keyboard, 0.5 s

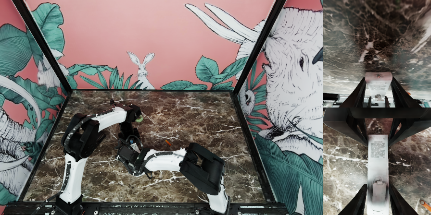R -115 845 340, -19 89 42, 93 2 38, 44. L -153 863 437, 9 97 -24, 93 1 37, 48. Camera 882, 1 77 63, 100 -1 0

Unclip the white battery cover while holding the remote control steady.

R> a1 x1 L> x11
